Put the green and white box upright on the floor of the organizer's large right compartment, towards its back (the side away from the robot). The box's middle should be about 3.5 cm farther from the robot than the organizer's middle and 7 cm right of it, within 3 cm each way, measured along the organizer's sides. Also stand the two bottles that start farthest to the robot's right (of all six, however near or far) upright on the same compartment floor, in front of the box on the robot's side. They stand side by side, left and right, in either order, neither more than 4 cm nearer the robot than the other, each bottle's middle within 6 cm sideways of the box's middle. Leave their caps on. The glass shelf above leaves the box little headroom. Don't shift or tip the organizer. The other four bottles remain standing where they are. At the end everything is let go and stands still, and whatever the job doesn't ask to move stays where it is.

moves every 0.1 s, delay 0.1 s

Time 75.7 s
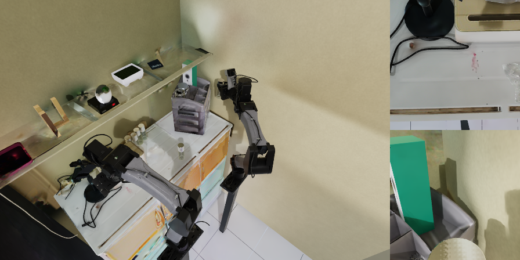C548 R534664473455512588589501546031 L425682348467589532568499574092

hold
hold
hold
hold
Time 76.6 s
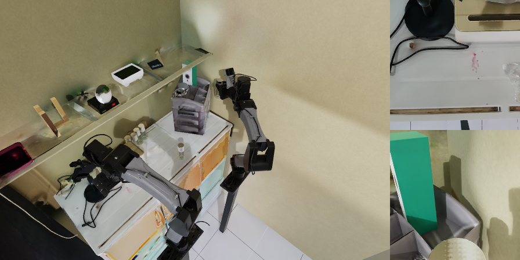C548 R531664476452513586587501549031 L425682348467589532568499574092

R484469527510502505490
R483470528511502505490
R480473529511503505490
R483477525510503505490
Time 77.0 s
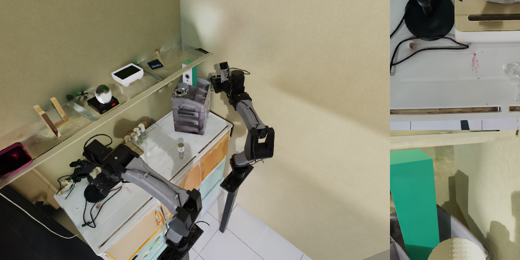C548 R524661486449510585586501552031 L425682348467589532568499574092

R482486525508503505490
R482491526508503505490
R482498526507503504490
R485504525505503504490
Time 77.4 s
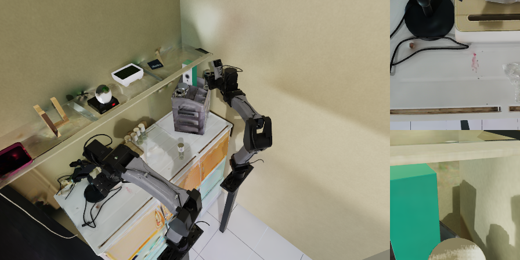C548 R516663495447507584584500554031 L425682348467589532568499574092

R493498516505504504490
R498498513505504504490
R499500511505504503490
R499505512503503503490
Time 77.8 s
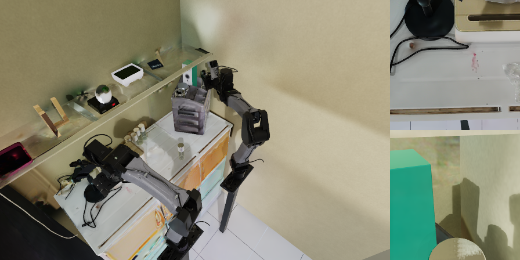C548 R514666499447507585585500553031 L425682348467589532568499574092

R499510512501503502490
R500508509501503502490
R501507507501503502490
R502507506501503502490
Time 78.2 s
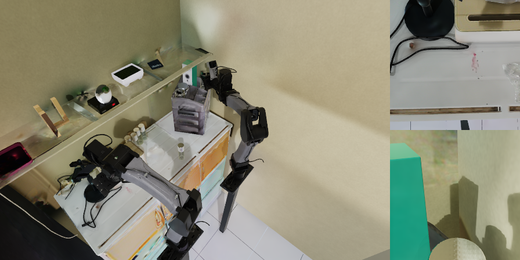C548 R513668502447507585585500553031 L425682348467589532568499574092

R502509506501503502490
R502512506500503502490
R502514506500503502490
R502515506499503502490
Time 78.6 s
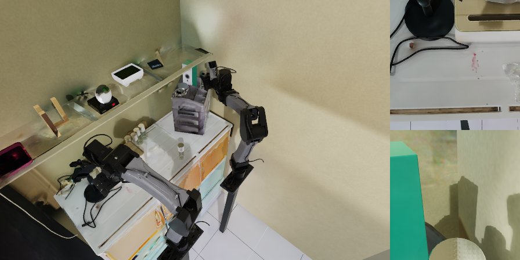C548 R513669503447506585585499553031 L425682348467589532568499574092

R502512505500503502490
R502509503500503502490
R502506502500503502490
R502506502500503502490
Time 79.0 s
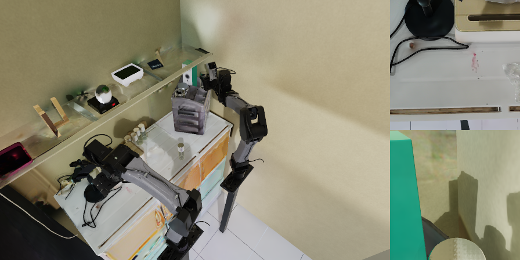C548 R513671503447507585585500553031 L425682348467589532568499574092

R502506502500503502490
R502506502500503502490
R503505503500503502490
R502502502
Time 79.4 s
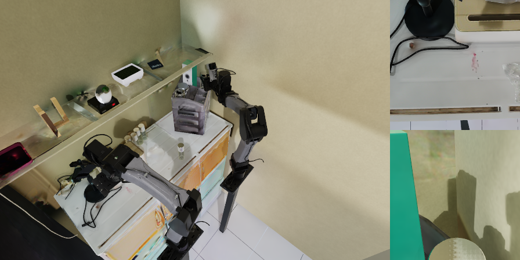C548 R513672503448507585586500552031 L425682348467589532568499574092

R501500502
hold
hold
hold
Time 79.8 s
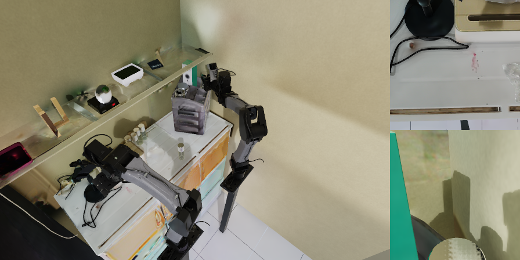C548 R514672504450506587587501550031 L425682348467589532568499574092

R499502500
R499502499
R499502499
hold
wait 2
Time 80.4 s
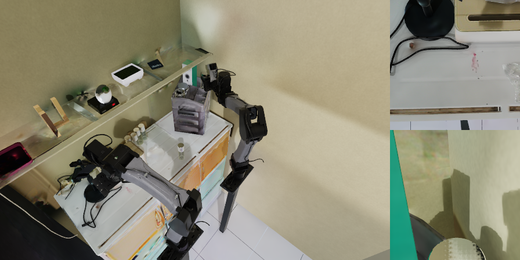C548 R514672504450506587587501550031 L425682348467589532568499574092

R499500499500500499530
R499500499500500499530
R499500499500500499525
hold
hold
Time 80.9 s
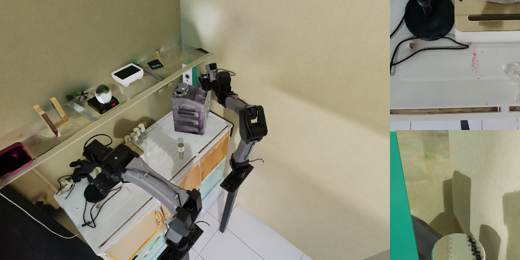C548 R514672504450506587587501550060 L425682348467589532568499574092

hold
R504502493
R506503487498499499500
R510504475496499499500
R513501465496499498500
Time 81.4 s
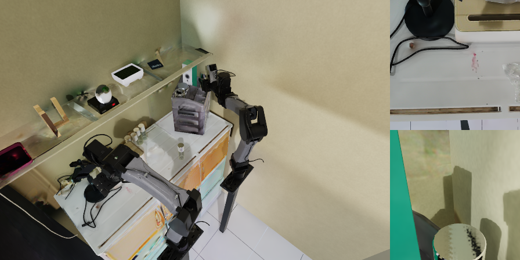C548 R514674503450507586587502550060 L425682348467589532568499574092

R510498456495498498500
R508499453494497497500
R505504459493497497500
R501510459492496496500
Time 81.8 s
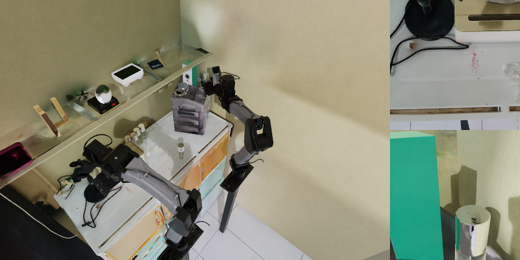C548 R517669491450507586587501550060 L425682348467589532568499574092

R495514457492494496500
R491516452492492496500
R494513464493494497500
R493514465494494497500
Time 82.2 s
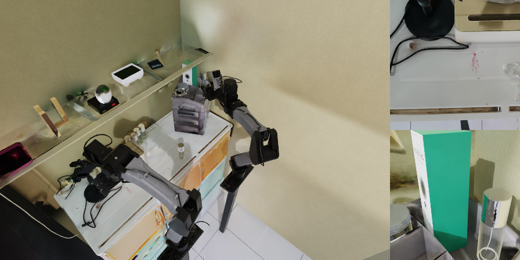C548 R516669478446509583584501554060 L425682348467589532568499574092

R491517463493493496500
R489521456493491495500
R494516466494494496500
R495516467495494496500
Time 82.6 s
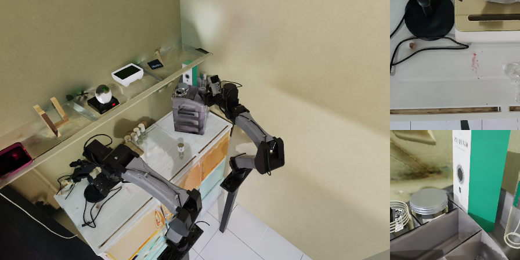C548 R512670466439511578579501561060 L425682348467589532568499574092

R493520465494493495500
R490524458493491495500
R495519468494494496500
R496521470495494495500
